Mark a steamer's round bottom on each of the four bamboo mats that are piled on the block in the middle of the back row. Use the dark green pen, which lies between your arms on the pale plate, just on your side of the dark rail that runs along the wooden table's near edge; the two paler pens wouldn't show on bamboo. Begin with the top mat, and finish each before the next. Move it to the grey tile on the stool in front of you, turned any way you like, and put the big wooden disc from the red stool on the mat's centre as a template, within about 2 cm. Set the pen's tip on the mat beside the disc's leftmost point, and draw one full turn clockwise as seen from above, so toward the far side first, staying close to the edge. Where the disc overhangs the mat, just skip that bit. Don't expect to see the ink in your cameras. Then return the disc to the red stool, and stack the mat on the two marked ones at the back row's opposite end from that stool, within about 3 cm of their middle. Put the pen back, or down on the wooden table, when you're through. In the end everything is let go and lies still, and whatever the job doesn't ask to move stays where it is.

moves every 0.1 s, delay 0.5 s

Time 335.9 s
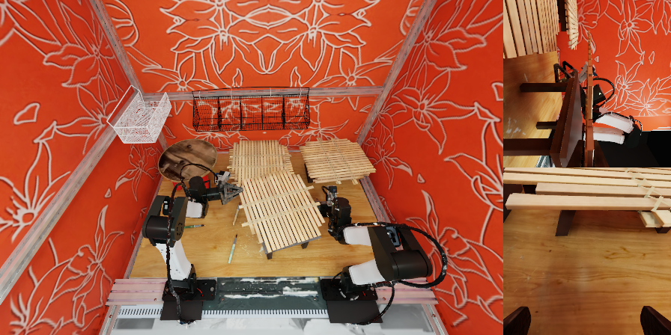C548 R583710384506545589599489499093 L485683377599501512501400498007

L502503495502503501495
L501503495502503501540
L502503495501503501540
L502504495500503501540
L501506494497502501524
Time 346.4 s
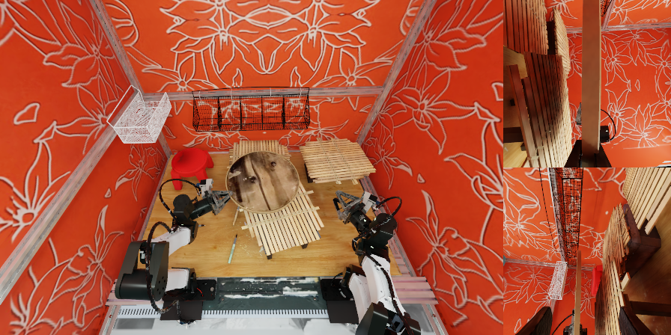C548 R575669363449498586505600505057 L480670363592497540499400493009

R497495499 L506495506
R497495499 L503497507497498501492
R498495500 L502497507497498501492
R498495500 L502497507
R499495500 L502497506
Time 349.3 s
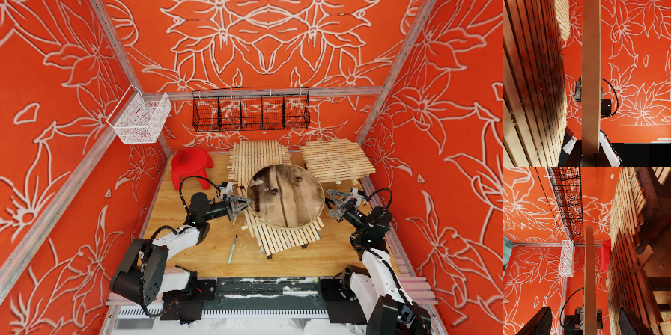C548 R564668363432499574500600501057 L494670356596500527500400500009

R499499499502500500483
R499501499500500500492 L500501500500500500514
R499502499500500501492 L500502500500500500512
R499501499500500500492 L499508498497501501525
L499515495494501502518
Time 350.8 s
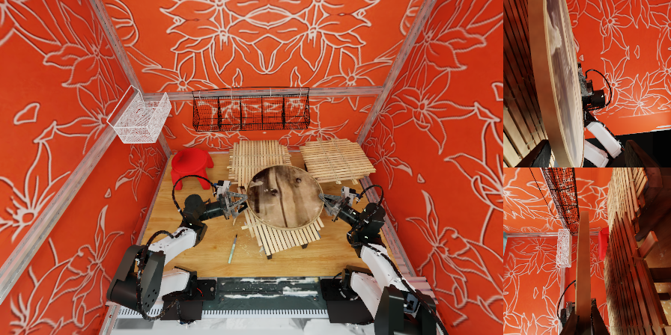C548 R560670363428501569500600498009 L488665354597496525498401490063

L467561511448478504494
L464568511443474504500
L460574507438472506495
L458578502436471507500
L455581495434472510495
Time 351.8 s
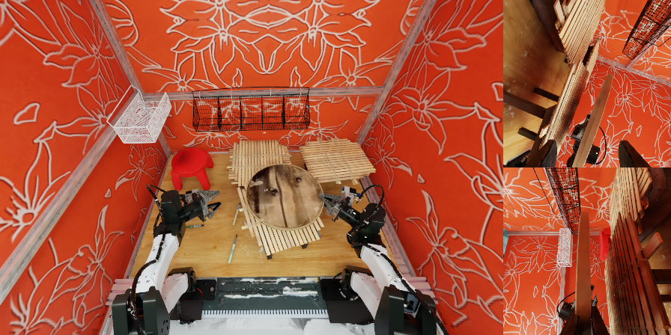C548 R560669363428500569500600500009 L459674365571532563499411546051

L460567449437489515500
L467559445443493513500
L480553442453496508500
L489547444460497504500
L497540446468497500500
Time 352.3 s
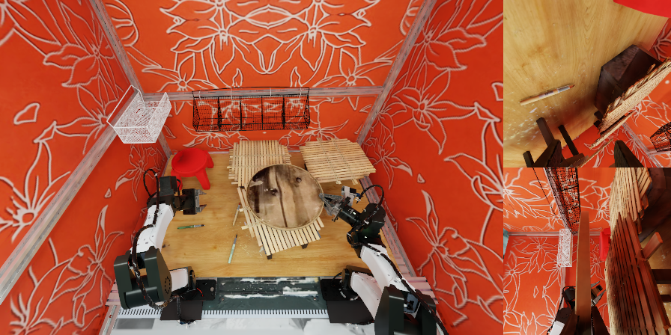C548 R560669363428500570500600500009 L439692372542578547493451587044

L502535450472497498500
L504529451475498496500
L506527451475498496500
L507527451475498495500
L508526451475498495500
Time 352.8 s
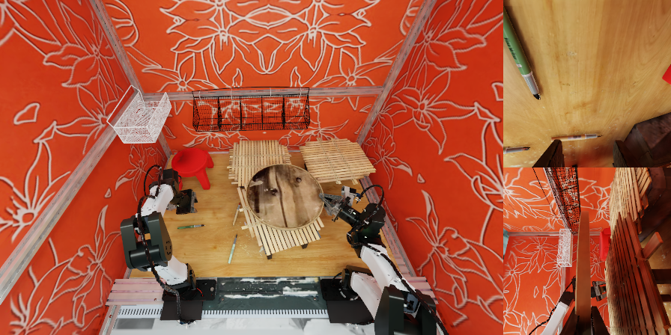C548 R560669363428500570500600500009 L429705370526594523492479597044

L508526451475498495500
L508526451474498495500
L508522454476498495500
L507512461481498496500
L506504469486498496500
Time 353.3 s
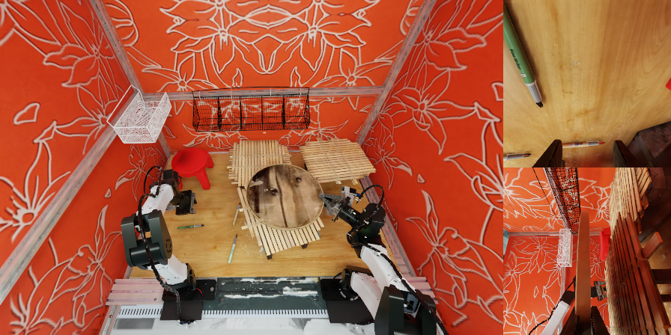C548 R560669363428500570500600500009 L428705370525594523492478597044

L505501475489499497500
L505500480491499498500
L505499484493499498500
L504499488494500498500
L502499493497500499500
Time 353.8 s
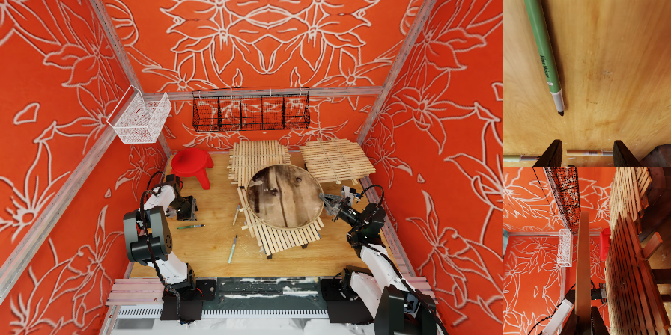C548 R560669363428500570500600500009 L429712363527596510491492599044

L502499497
hold
hold
hold
hold
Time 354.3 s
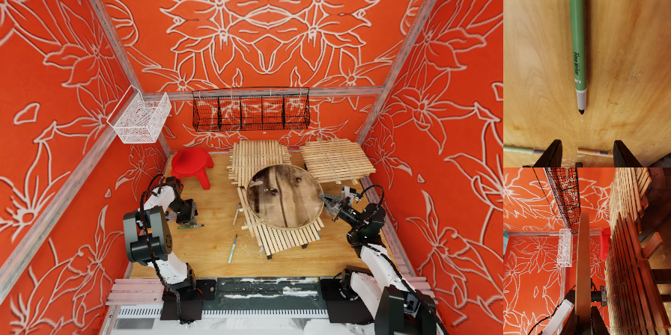C548 R560669363428500570500600500009 L430712358529596503490500599044

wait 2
R499501502500497500492 L499503505502500500500
R499503503500494500492 L498508509504500501500
R498506507500489500492 L498517510505500501500
R497504508502484499492 L498525511505500501500
R497501508504480499492 L499530508503500500500
R498495507507478498492 L499533508
R498495504510479498492 L500529505501500500500
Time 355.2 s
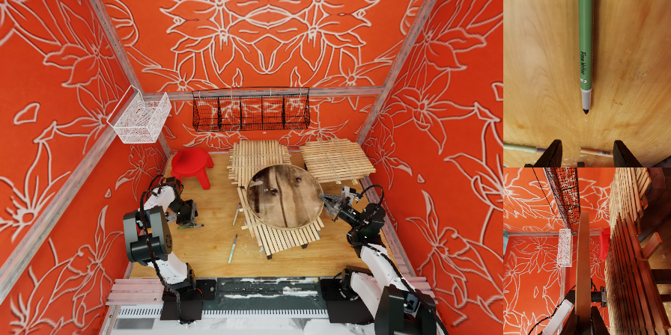C548 R560670364427501569499600498009 L430713358529596503490500599044

R498500501509481498492 L500524503500500500500
R498506497508486498492 L500515504
R499509497506490498492 L499511504
R501507498505494498492 L500507502499500500500
R502508499503497499492 L500506499
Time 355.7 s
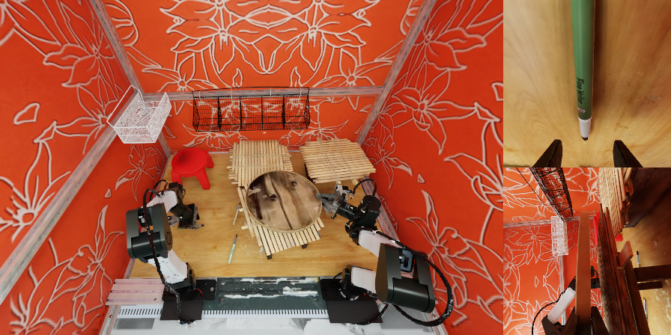C548 R559676368416502554498600493009 L430723357528596504490499599044

R503507499 L500505499498500499460
R503506499 L500505499498500499460
R503507499 L500505500498500499480
R503508499496499501492 L501505500498500499492
R503509499495499501492 L501505500498500499492
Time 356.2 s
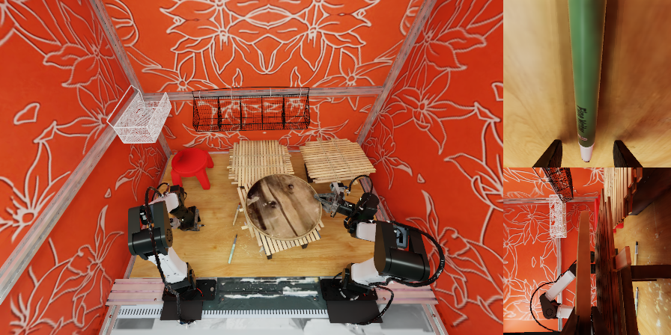C548 R558679368410500544500600500009 L430725358528596504490499599044

R503509499495500501492 L501505500498500499492
R503508500495500501492 L501500500
R501507500495500501492 L501496500
R500506500496500501492 L501485500
R500504500 L501473500
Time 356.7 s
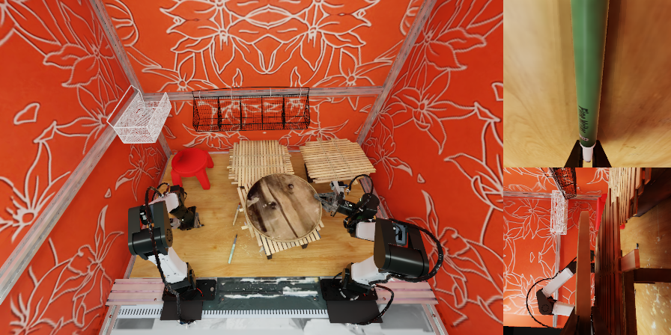C548 R558678368409499543501600504009 L430725357528596504490499599009

R500502499 L500463501
L500456502
L500460500
L501467498
L501479497
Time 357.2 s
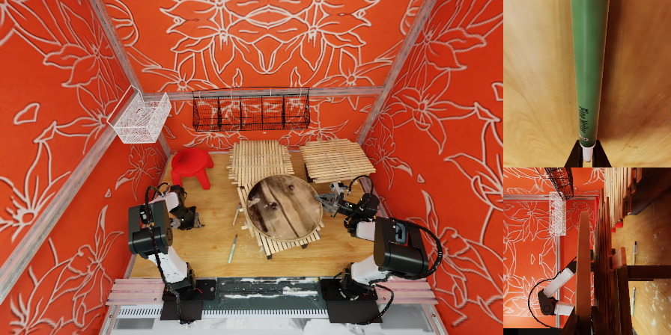C548 R558680368410500543500600500009 L430724357529596501490502599009

L501485498
L501487501
L500488503504500501492
L500488505504500501492
L499488505504500501492
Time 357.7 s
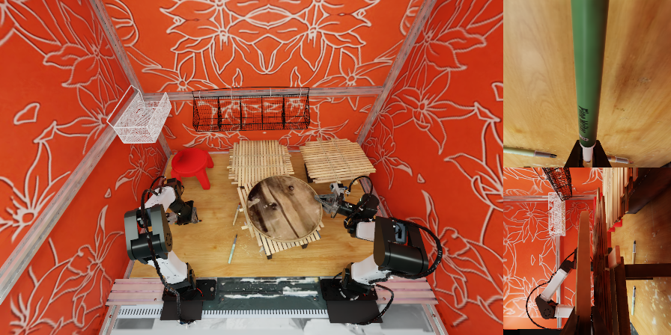C548 R558681367410500543499600499009 L430714357529596501490503599009

L499490504504500501492
L500493503
L500497501
hold
hold
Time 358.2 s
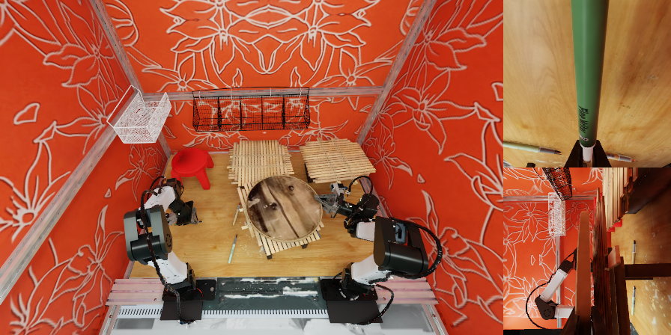C548 R558681367410500543499600499009 L430712357529596501490503599009

hold
R500500500502500499492 L503498500503504501492
R500501500503499499492 L506496500505507502492
R500505500503499499492 L514489499513517505492
R500509500 L520485497520525508492
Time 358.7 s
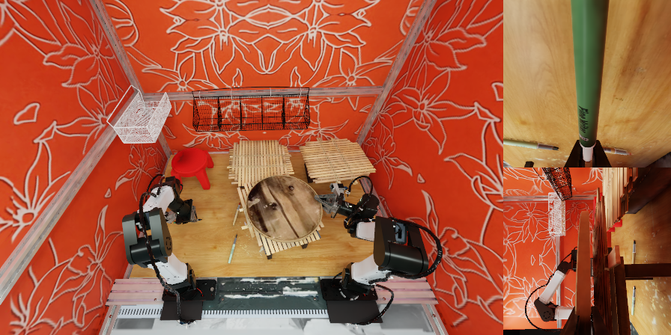C548 R558681367410500543499600499009 L430710357529596503489500599009

R500513500499500500492 L525483495526533511492
R500514500 L525482497530537513492
R500511501 L525482502533538515492
R500511501 L524481505535539515492
R500507501 L525479508537538516492
R500504501 L525477511538538516492
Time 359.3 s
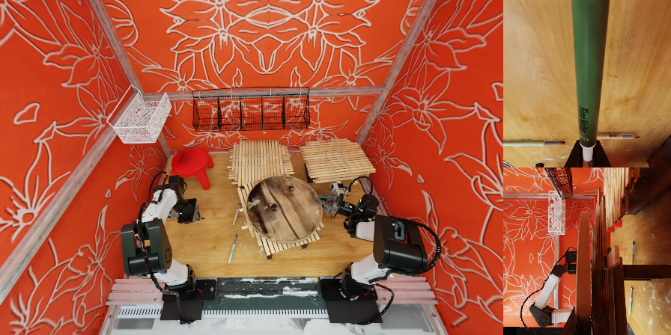C548 R558682367409500542500600501009 L437704355526596514510483598009

R500504501 L527475514540537516492
R500504501 L528472517542536516492
R500504501 L531469518544535516492
R500503501 L534465520546534516492
R500503501 L537460521548533516492
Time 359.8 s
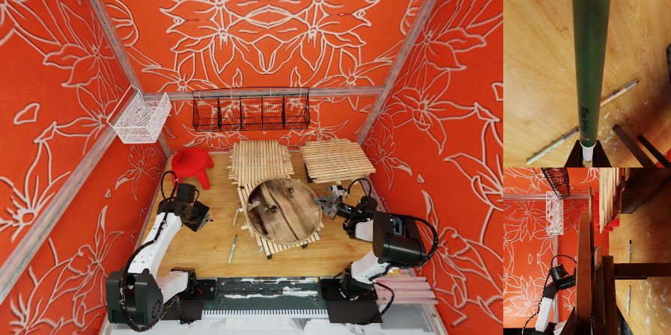C548 R558684367409500542500600500009 L450695352527588540557452567009

R500503501 L539455522550531516492
R500503501 L542450522552529515492
R500503501 L544445522554527514492
R500503501 L542444521552522512492
R500503500 L540444519549518510492
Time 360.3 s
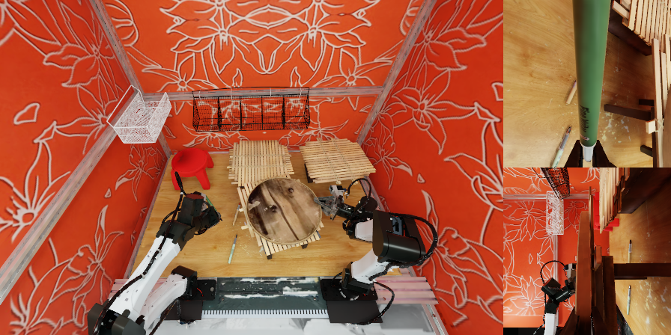C548 R558684367409500542500600500009 L463686352539569560584446507009

R500503500 L531458518541512507492
R499503500 L523472516534507504492
R500503500 L512489514525502501492
R500503500 L507498511519500499492
R500503500 L504497510515499497492
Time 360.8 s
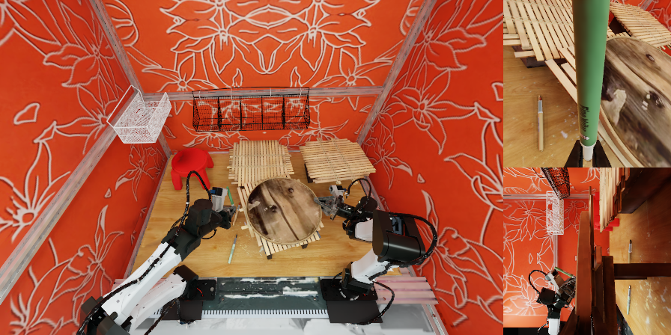C548 R558684367409499542499600500009 L480674354556544570583471451009

R499503500 L503492509514499495492
R500503500 L503485509513499495492
R500503500 L502482508512499495492
R500503500 L502481507511499495492
R500503500 L501483507510499496492
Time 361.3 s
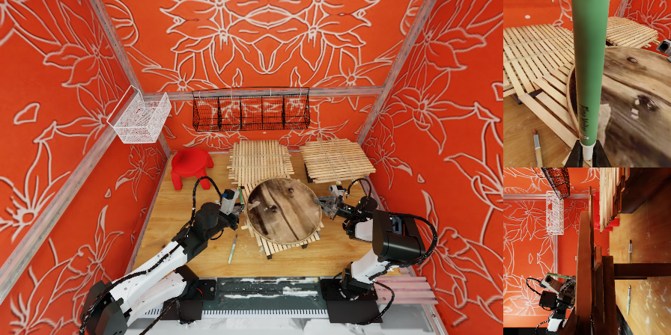C548 R558684367409499542500600500009 L486677356559535572580487441009

R500503500 L501484506510499496492
R499503500 L501485506509499496492
R499503500 L501486506509499496492
R500503500 L501485506508499496492
R500503500 L501486504506499497492
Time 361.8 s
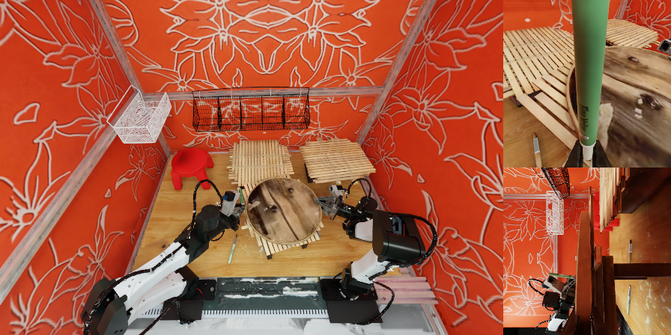C548 R558684367409499542500600500009 L486677357560532573579488440009

R500503500 L501488503505499497492
R500503500 L501491502503499498492
R500503500 L500495501
R500503500
R500503500
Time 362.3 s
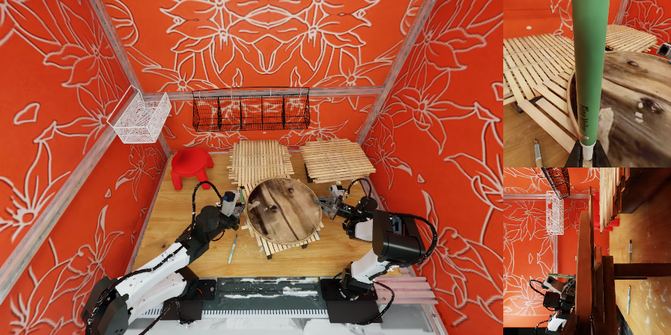C548 R558684367409499542500600500009 L486675357560527575579491440009

R500503500
R500503500
R500503500 L501502500
R500503500 L501503501500500499492
R500503500 L500508501
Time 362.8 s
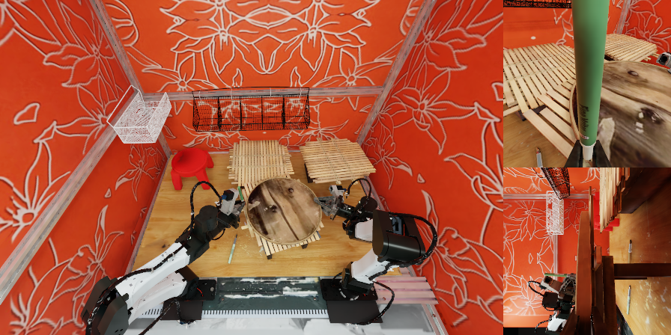C548 R558684367409499542500600500009 L486673358560524576580491440009

R499503500 L500513502
R500503500 L501510506499499498492
R500503500 L503502510
R500503500 L503501515498498498492
R499503500 L502503519496496499492
R500503500 L503500527496495499492
R500503500 L505502532494495500492
R500503500 L507505535492495502492
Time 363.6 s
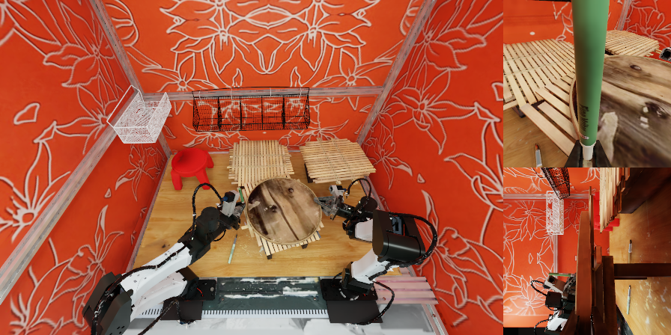C548 R558684367409499542500600500009 L487677359560525576580491440009

R500503500 L510509534491497503492
R500503500 L513510532491498504492
R500503500 L515511530490500505492
R500503500 L521512527490502505492
R500503500 L525513525490504505492
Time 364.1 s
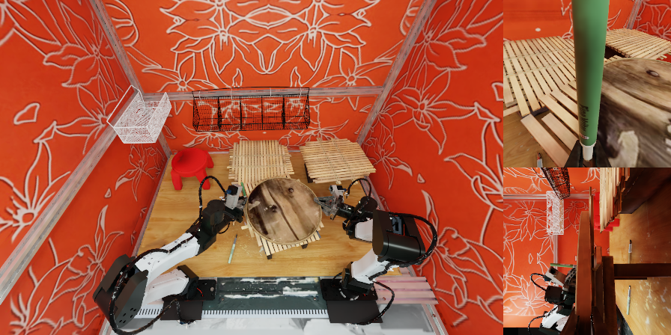C548 R558684367409499542499600500009 L489678369555528578583489445009

R500502500 L527515522491504505492
R500503500 L528515520491505505492
R500503500 L531517516491506505492
R500502500 L533518513490507506492
R500502500 L535519510490508506492
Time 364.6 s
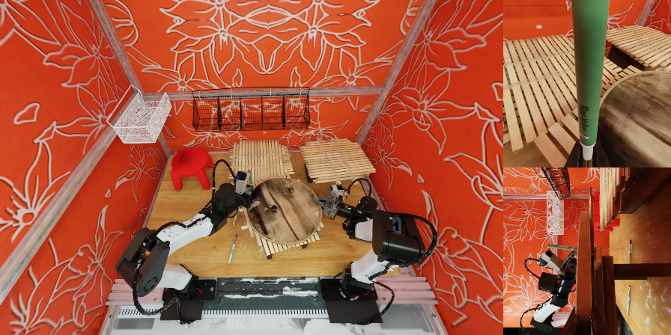C548 R558684367409499542499600500009 L496678383552535578585489448009

R500503500 L536520507490508507492
R500503500 L538521503491509507492
R500502500 L539522500492510507492
R500503500 L539522497492510507492
R500503500 L541523495492511507492
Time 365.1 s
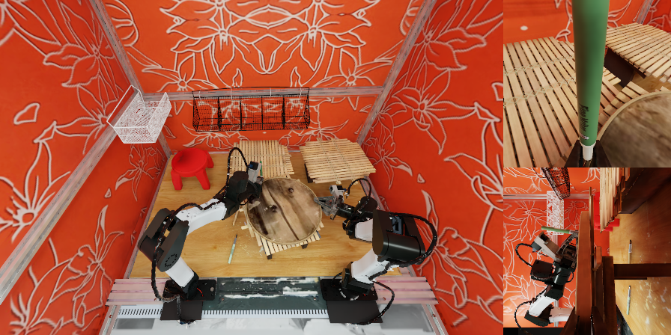C548 R558684367409499542499600500009 L508678394554538575583489445009

R500502500 L542524491492512508492
R500502500 L543525487492512508492
R500503500 L540526485493512508492
R500503500 L539527482493512508492
R500502500 L539528478493512508492
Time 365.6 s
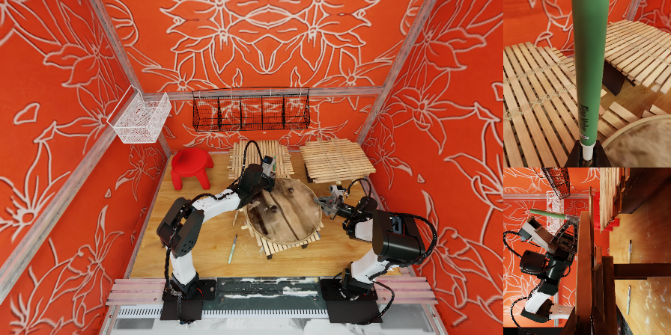C548 R558684367409499542499600500009 L522678398559540570579491440009

R501502500 L539528475493512509492
R501503501 L534526477494511508492
R500503500 L530523478495510508492
R500502500 L522509484497507506492
R500503501 L516494490499504504492
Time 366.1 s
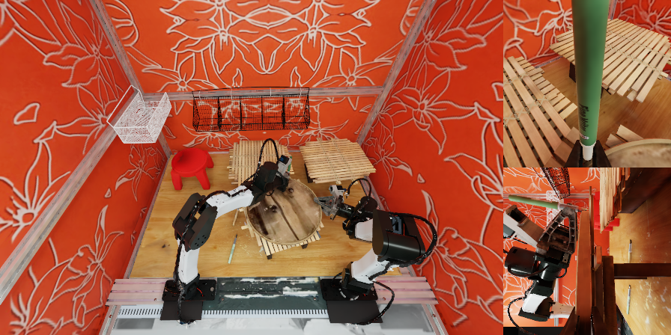C548 R558684367409499542499600500009 L539679396565541564572493431009

R500503501 L505472496501501501492
R500503501 L499452501503499499492
R501502501 L497446499503500499492
R501502501 L496442496
R500502501 L500458485501503501492
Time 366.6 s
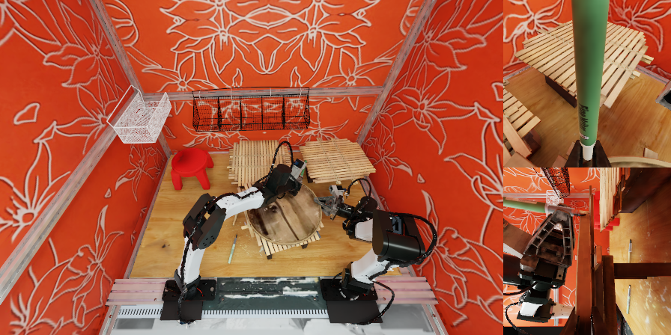C548 R558684367409499542500600500009 L550678391569542559566496425009

R500502501 L503476475500505502492
R500503501 L510488449500511504492
R501502501 L515493428501516505492
R501502501 L516496411503520505492
R501503501 L517493405505521504492
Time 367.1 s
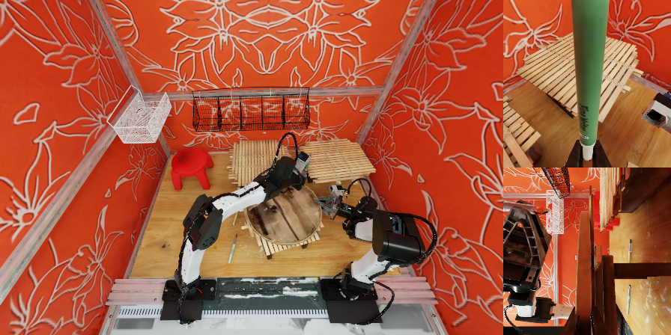C548 R558684367409499542500600500009 L552665391570539559565497424009

R500502501 L514493415506519502492
R500502501 L513492426507517500492
R500503501 L508498450506512498492
R501502501 L504502468505508497492
R501502501 L500508486504504497492
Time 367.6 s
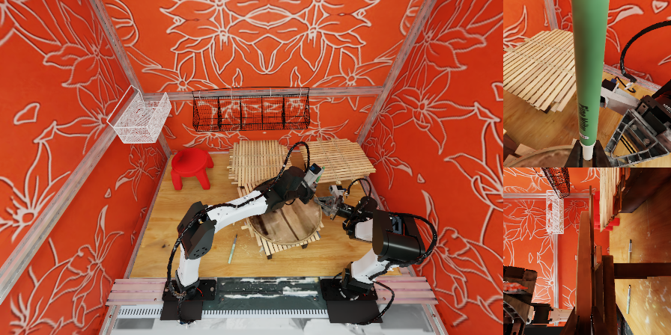C548 R558684367409499542500600500009 L559665364578543545549502413009

R501503501 L498509496503501497492
R500502501 L498504500502500496492
R500502501 L499499502502500495492
R500502501 L499495502502500496492
R501503501 L499493502501500497492
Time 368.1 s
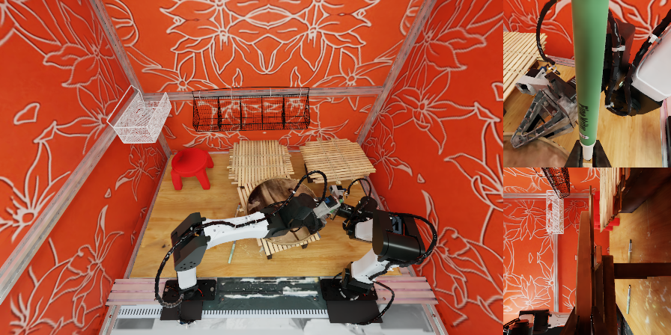C548 R558684367409499542500600500009 L564671341584544532532508406009

R501503501 L499493502
R500502501 L499494502
R500502501 L499494502
R500502501 L499494502
R501502501 L499495501
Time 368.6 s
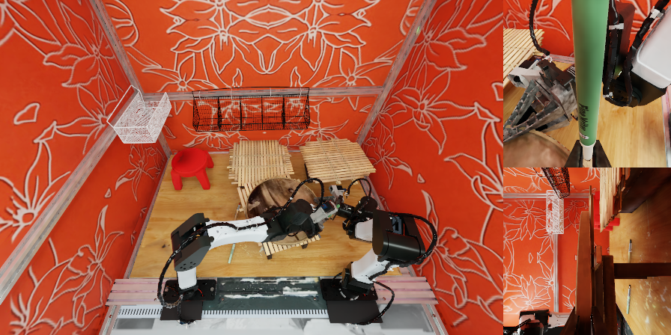C548 R558684367409499542500600500009 L564674341585542533532508406009

R501502501 L499495500
R501503501 L499495500
R500503501 L499496500
R500502500 L499496500
R500502501 L499496500
R500503501 L499496500
R500503501 L499498501
R501502501
R501502501
R501502501
R500502501
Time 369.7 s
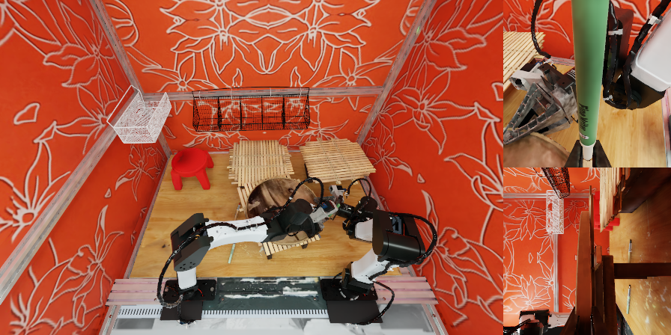C548 R558684367409499542500600500009 L564673341585541533532508406009

R500502501
R500502501 L502512500
R501502501 L504522500499500502492
R501502501 L502523500
R501502501 L501520500500500501492
R500502501 L498525495499501503492
R500502501 L494529492499501505492
R500502501 L489533486497503509492
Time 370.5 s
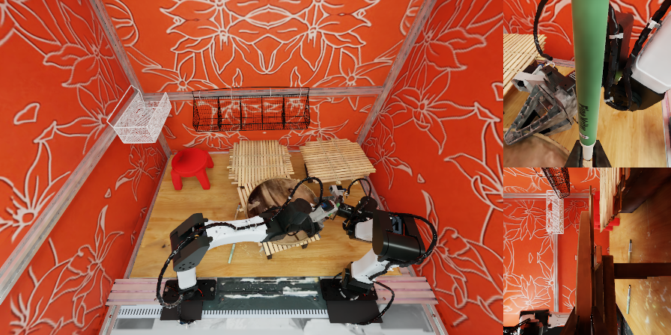C548 R558684367409499542500600500009 L564673341585540533533508406009

R501502501 L485537481497503511492
R501502501 L478535477497503512492
R500502501 L473537473497503514492
R500502501 L469537471498503514492
R500502501 L467536473498503513492
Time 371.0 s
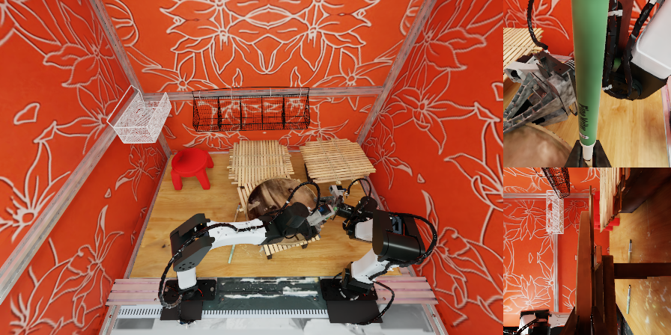C548 R558684367409499542500600500009 L562679339586541531531508405009

R501502501 L464536476499502513492
R501502500 L462536479499501512492
R501502500 L461536482499500511492
R500502500 L460535484499500510492
R500502500 L459535488499498509492
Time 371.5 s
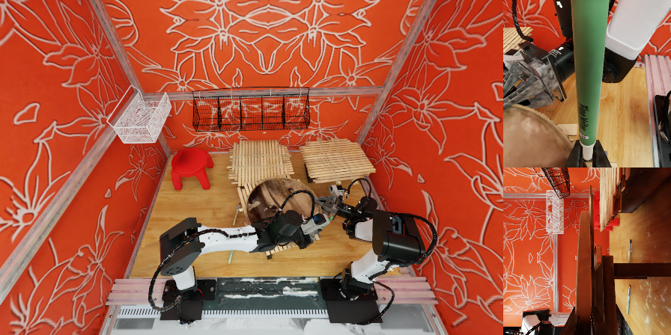C548 R558684367409499542500600500009 L555679330588540527525509404009

R500502500 L458535490499498509492
R500502500 L458535494499496509492
R499502500 L457535498498495508492
R500502500 L457536499498494508492
R500502499 L456537502497493508492
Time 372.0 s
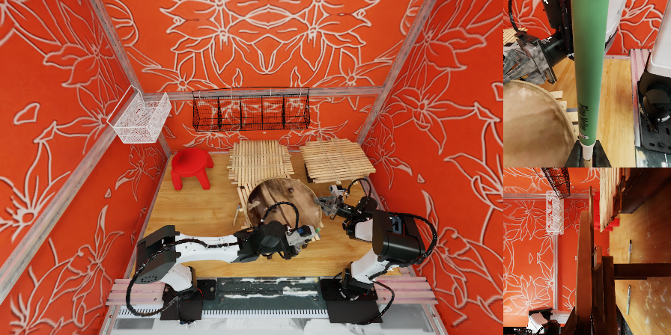C548 R558684367409499542500600500009 L542679322590537524522511403009

R500502500 L456539503496492510492
R500502499 L456542505495492511492
R500502499 L456543508494490512492
R500502499 L456543511493489512492
R499502499 L457543513492488512492
